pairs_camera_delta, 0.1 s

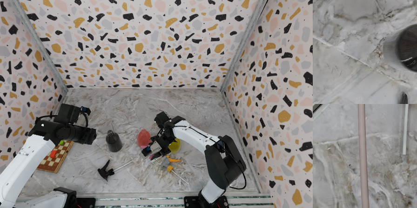R -28 251 798, -57 72 40, -60 -69 40, 30. L -318 143 760, 8 24 97, 98 18 -13, 69. Camera 874, 1 -65 -76

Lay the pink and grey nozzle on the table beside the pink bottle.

R: position x=-20 y=+46 z=+39 rotation rx=+0.8 ry=-8.1 rz=-5.8 grip=-30 | L: position x=+0 y=+0 z=+0 grip=+1
